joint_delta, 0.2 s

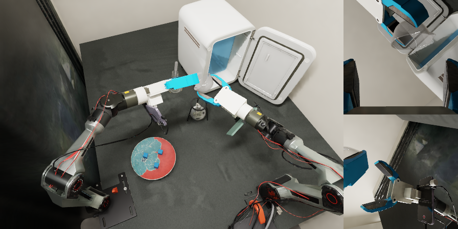R joints 4 67 -35 -44 -24 -29, 375 -107 314, 74 67 -3, -61 66 -43, 75. L joints 46 82 -78 -78 40 -10, 358 -25 376, 43 -89 -13, 58 38 -72, 128. Camera -173 50 962, 54 -1 -84, -4 -100 -2

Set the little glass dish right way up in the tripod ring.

R484516492505444559494 L500500500500500500501
